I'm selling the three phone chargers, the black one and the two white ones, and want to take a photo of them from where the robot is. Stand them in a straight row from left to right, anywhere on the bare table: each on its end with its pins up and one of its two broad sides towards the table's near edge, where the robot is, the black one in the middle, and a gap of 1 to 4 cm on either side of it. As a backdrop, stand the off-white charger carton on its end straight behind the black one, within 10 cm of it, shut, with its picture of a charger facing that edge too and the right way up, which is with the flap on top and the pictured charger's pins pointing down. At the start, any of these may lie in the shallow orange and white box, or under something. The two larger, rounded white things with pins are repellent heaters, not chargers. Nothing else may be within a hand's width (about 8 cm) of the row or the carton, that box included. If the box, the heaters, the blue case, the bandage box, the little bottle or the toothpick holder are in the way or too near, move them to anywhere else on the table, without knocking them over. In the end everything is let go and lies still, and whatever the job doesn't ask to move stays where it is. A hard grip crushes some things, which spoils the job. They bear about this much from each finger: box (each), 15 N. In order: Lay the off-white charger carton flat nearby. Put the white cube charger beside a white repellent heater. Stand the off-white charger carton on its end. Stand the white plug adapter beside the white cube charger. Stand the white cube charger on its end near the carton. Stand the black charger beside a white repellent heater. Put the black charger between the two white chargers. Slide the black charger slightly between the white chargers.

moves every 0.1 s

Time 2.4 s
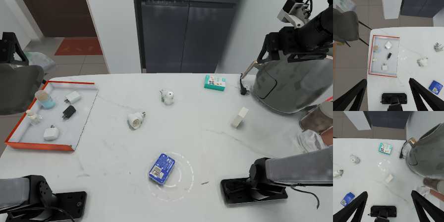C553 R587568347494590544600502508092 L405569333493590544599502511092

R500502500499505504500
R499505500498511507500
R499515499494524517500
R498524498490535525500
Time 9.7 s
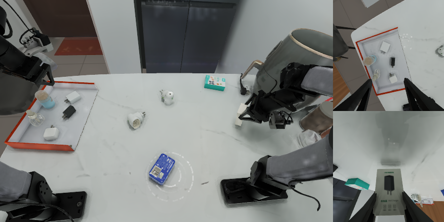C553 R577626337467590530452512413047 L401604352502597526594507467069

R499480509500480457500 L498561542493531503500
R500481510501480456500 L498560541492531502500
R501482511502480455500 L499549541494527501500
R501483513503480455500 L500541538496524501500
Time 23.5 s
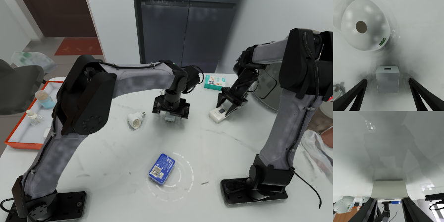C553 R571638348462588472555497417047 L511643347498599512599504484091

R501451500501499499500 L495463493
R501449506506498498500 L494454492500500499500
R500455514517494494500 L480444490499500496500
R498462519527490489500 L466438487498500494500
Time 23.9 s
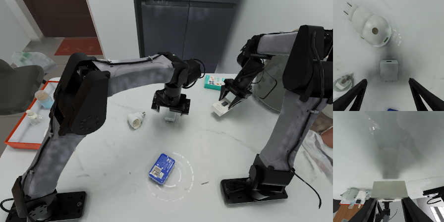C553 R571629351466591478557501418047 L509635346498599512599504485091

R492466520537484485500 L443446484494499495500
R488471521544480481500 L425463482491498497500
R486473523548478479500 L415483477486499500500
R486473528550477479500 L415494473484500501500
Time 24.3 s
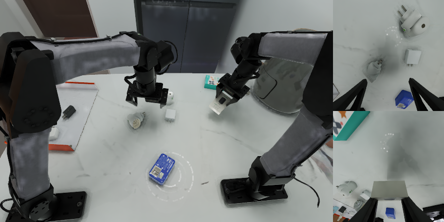C553 R567624351484599505573516433047 L486624344498600505600502492091

R486470532552477479500 L420494472484501500490
R485467535554477478500 L422492471485502499490
R483462536555476478500 L422491471486502498488
R481457537557476478500 L421493470486502498493
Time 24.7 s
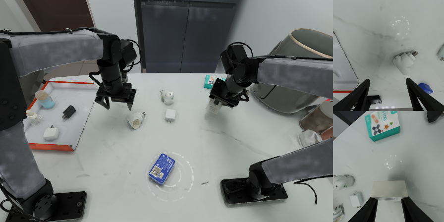C553 R562623353497591541591520463047 L459624340496600491600504498077

R480452537558477479500 L422496470486502498490
R477447536559477480500 L423498469486503498493
R477449531556478483500 L424500468486503497493
R477450526552480485500 L424501468486503497500
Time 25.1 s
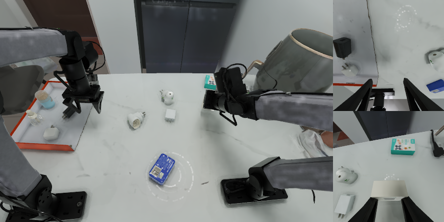C553 R557623356497569572599509496047 L432626336497598479600504503067

R483460521541486491500 L424502468486503498500
R487467518531491496500 L425503467486503498500
R490473519525496501500 L431507467485502499500
R491483517519498502500 L437511468484500498500
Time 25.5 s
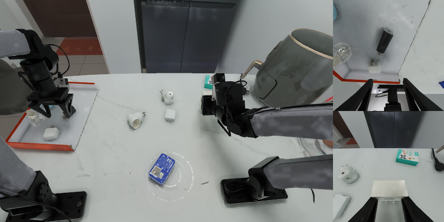C553 R554623358493555583600502507047 L407628331499595470599504510066

R492491515516499503500 L459510475487501498500
R493492514515499503500 L476504483491501497500
R494492513513499503500 L492497488494503498500
R494491512512499502500 L500496490495503498500
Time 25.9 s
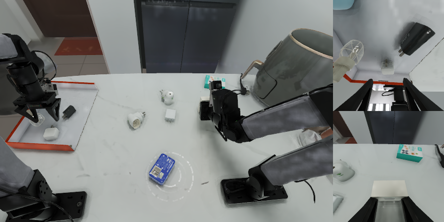C553 R554630358493554584600501507047 L398630329500594465599504512066

R495487511511499502500 L502496488495503498500
R496490508508499500500 L503497487495503497500
R497490505507499500500 L503497487495503497500
R497490505506498499500 L503497487495502497500
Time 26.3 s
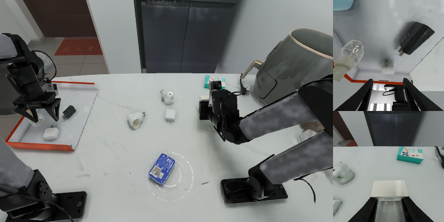C553 R554630359493551586600502507047 L398630329500594465599504511066

R497490505506498499500 L502497488495501498500
R497490505505498499500 L502498490496501498500
R497490505505499500500 L501499493
R497490504505499500500 L500500496
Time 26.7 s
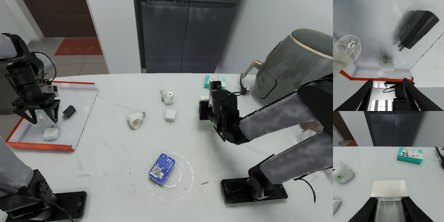C553 R554630359493551586600501507047 L398629326501592461600503509066

R497490504505499500500 L500500498
R497490504505499500500
R497491504504499501500
R498493504503500501500
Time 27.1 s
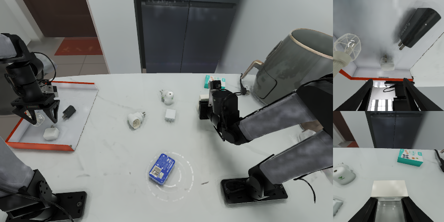C553 R554629360492548587600500509047 L398629326501592461600502509066

R499495502
R499497502
R499498501
R500498501
R500498501
R500498501
R500498501
R500498501
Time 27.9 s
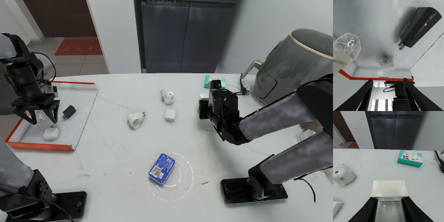C553 R553628360492548588600500508047 L398629326502592461600502509066

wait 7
R499501501 L499512500502497501500
R499502501 L497523500504495502500
R500504501 L496529500504494502500
R500506501 L495529505506495502500
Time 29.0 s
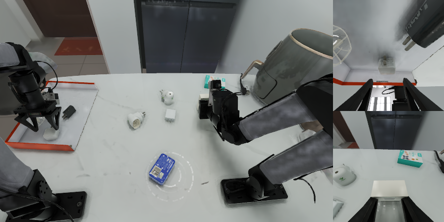C553 R553628360492548588600500508047 L398635321503591458599502511066

R500507501 L496526508507496502500
R500507501 L497526507505497502500
R500505500 L498520507504497501500
R500505500 L499515507503497501500
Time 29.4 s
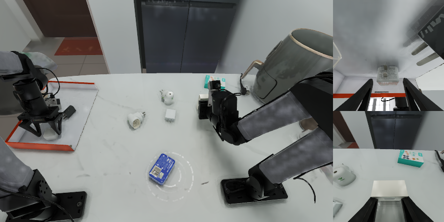C553 R553629360492547588600501508047 L398641320503591458599502512066

R500505500 L498510507503498501500
R500505499 L499507507503498501500
R501505499 L499506508503498501494
R501504499 L499506507503498501494
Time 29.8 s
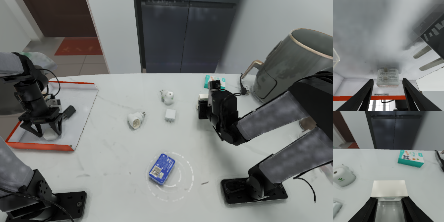C553 R553629361492547588600501508047 L398641320503591459599502513062

R501504499500500500518 L499505507503498501488
R501504498500500500518 L499505507503498501488
R501503498500500500511 L499504506503498501491
R501503497 L500503505
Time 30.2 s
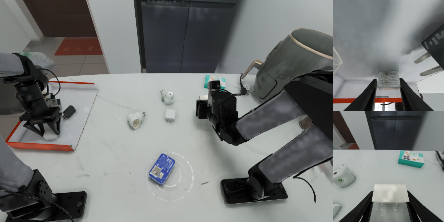C553 R553630361492546588600501508064 L398642322502592461599503514048

R502504497 L500502503
R502504497
R501503498
R500502499499500499518 L500500499500500499494
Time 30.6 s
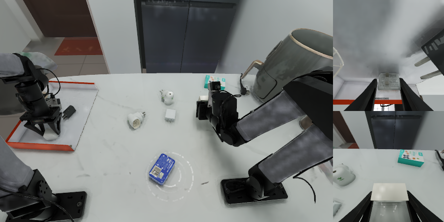C553 R553630360492546588600501508069 L398643322502592462599504515047

R500501500499500500519 L500500499499500499494
R500501500499500500510 L500500499499500499488
L500499499499500499488
L500498500500500500488
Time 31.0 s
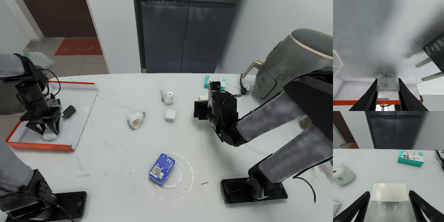C553 R553630360492546588600501508083 L398643322502592461599504515039

L500498500500500500494
L500499500500500500494
L500498500500500500494
L500499500500500500504
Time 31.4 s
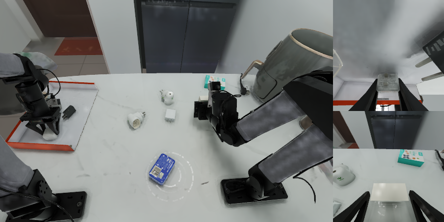C553 R553630360492547588600501508083 L398643322502592461599504515039

hold
hold
hold
R499498501
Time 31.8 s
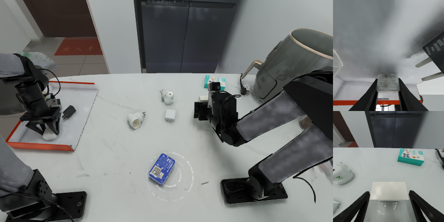C553 R554631360493548587600501508083 L398643322502592461599504515039

R499498501
R499497501
R499497501
R499497501
R499497501
R499497501
R499497501
R499497501
R499497501
R499498501
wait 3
R501497498499500499509 L501492497499500499500
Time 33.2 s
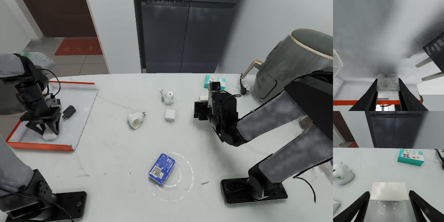C553 R553631360492548588600501508085 L398643322503592461599504515039

R503495494498500499509 L502485494497500499500
R504490488498501498505 L504476497499500499500
R506489483496501497500 L505470500502499500500
R507490478495501496500 L519467509511497501500
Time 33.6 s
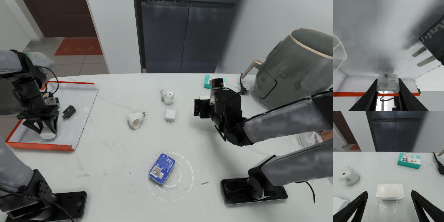C553 R553624358491545589600502509091 L398639322503592460599503516039

R510491475493502495500 L533466516519495503500
R511494477491501494500 L556466518525494504500
R510497480489500493500 L573472515527495504500
R517494499488502492500 L579478517529494504500
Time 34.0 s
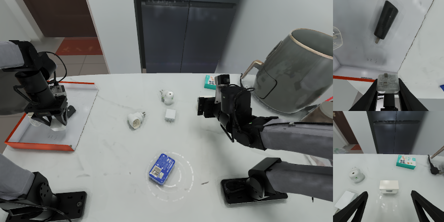C553 R554615353491547588600502510091 L414628324499598480599505516039

R524491515487503492500 L578480522532492504500
R536490535487507492500 L576482526534491503500
R543492546486508492500 L576483528536491503500
R540502547485507492494 L575484530538491503500
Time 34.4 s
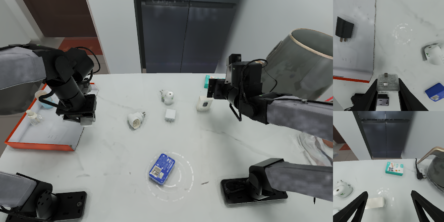C553 R566606365504553585600499496090 L441623326496600505599504514039

R536506544486506493494 L574484533540491503500
R524508530489503495488 L575484534541491502500
R515509520492502496488 L576483535542491501500
R506511508494499497488 L578487535542492500500
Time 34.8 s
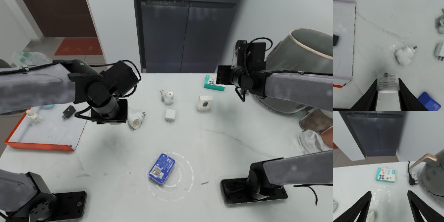C553 R574604376511558581599496489074 L465622328490594533599506512039

R503513503495498497491 L582487536542493499500
R503513501495499497495 L586485537544494497500
R503513501495499498500 L588484535544495495500
R503513501495499498500 L588487532543496495500
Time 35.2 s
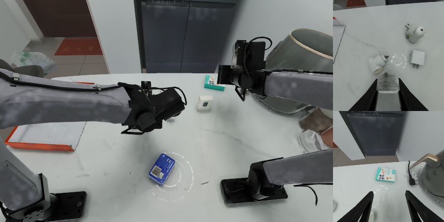C553 R574604376511558580599495490068 L490626334487579560599508511039

R503512501496499498500 L587489528543496495500
R502510501497499498500 L587491525542497496500
R501505501 L587492522542498496500
R500502500 L577495517536498495500
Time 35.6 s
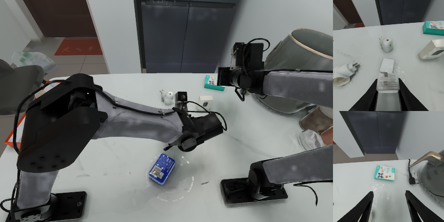C553 R575607376512561579599493491068 L516631339487558581599508510039

L567496513531498494500
L544496508523498494500
L528496505517498494500
L514498503513498495500
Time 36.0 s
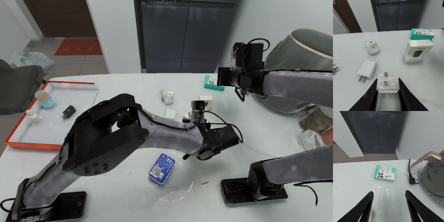C553 R575607376511561579599493491068 L528635341488546588599505511039

L512500503511499495500
L510503501510499495500
L509504501509499496500
L506503500509499497500
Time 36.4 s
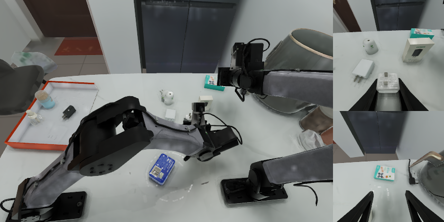C553 R575607376511561579599493491068 L530638342489545589599503511039

L505502499509499498500
L505498499509499498500
L504497499509499498500
L504498499508499499500
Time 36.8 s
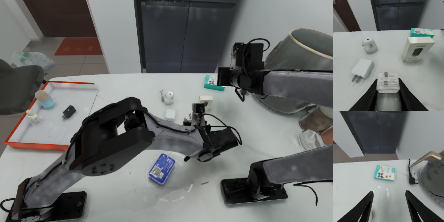C553 R575607376511561579599493491068 L530638342489545589599503511039

L504498499508499499500
L504498499508499499500
L504497499507499499500
L504495499506499498500
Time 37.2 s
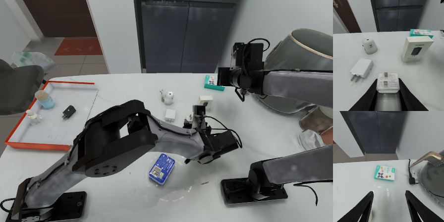C553 R575607376511561579599493491068 L531639342489541591599503511039

L502495500504499498500
L501497501502500498500
hold
hold
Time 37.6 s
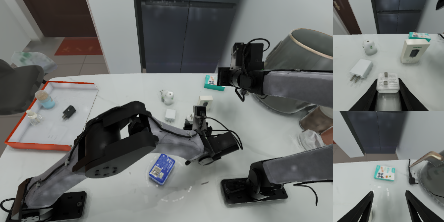C553 R575607376511561579599493491068 L531638342489538592599501511039

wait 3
L501500501
L503501500
L504503500
L504504500
L504506501
L504507501
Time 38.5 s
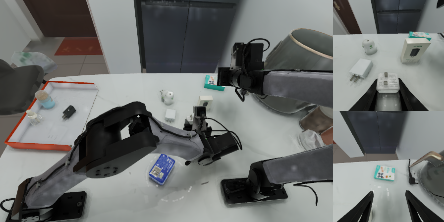C553 R575607376511561579599493491068 L531639342489538592599502511039

L504506501
L505504501
L505502501
L505501501
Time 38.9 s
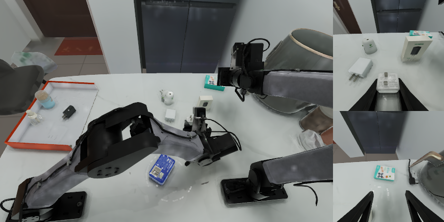C553 R575607376511561579599493491068 L531640342489538592599502511039

L505501501500500498530
L505501501500500498530
L505501501500500499519
L503500501
